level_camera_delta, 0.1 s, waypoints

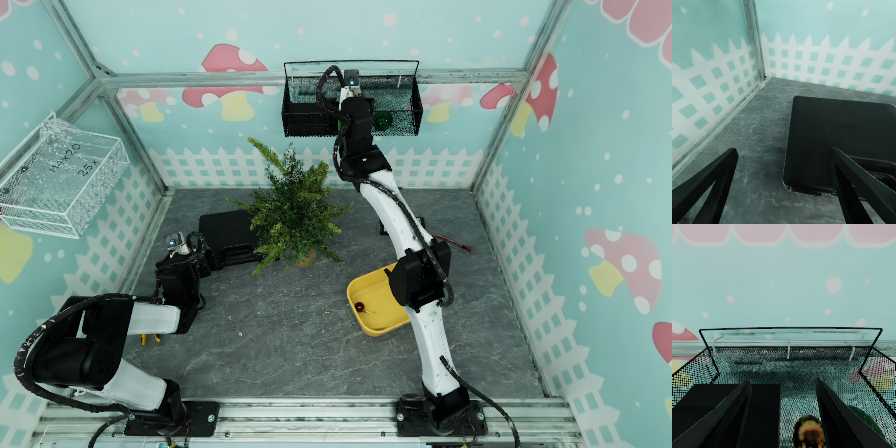R 32 431 753, -2 -10 99, 100 -1 1, 62. L -411 762 511, -33 27 90, 94 0 34, 91. Camera 873, 0 78 63, 100 0 0

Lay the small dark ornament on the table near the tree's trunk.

R500500500500500500502 L500500500
